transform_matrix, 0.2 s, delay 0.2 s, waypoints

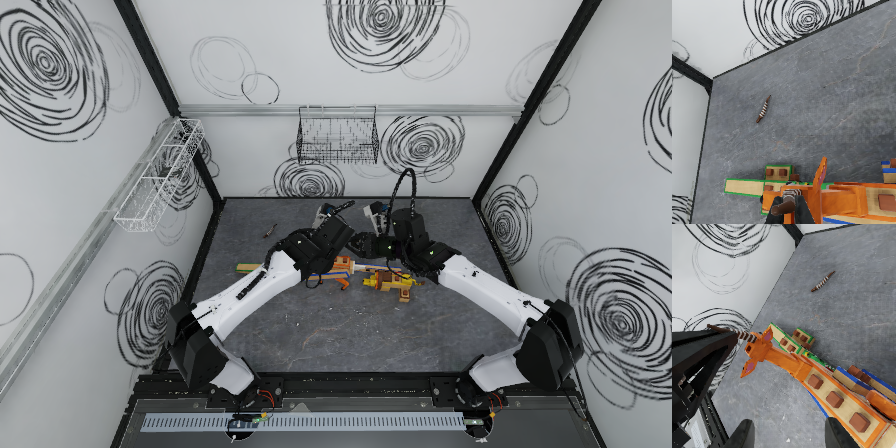R 324 16 257, 40 81 -43, 49 -58 -64, 40. L 338 137 260, 78 24 -58, -6 -89 -46, 7. Camera -126 65 886, 64 -1 -77, 0 -100 1
right matrix: 0.771 0.493 0.404 0.324 -0.050 -0.585 0.810 0.016 0.635 -0.644 -0.426 0.257; gripper: 0.040
left matrix: 0.622 -0.065 0.780 0.338 -0.396 -0.886 0.242 0.137 0.675 -0.460 -0.577 0.260; gripper: 0.007

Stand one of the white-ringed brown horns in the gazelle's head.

right matrix: 0.764 0.496 0.411 0.323 -0.053 -0.588 0.807 0.017 0.643 -0.639 -0.423 0.257; gripper: 0.042
left matrix: 0.619 -0.074 0.782 0.338 -0.407 -0.881 0.240 0.138 0.671 -0.467 -0.576 0.260; gripper: 0.040
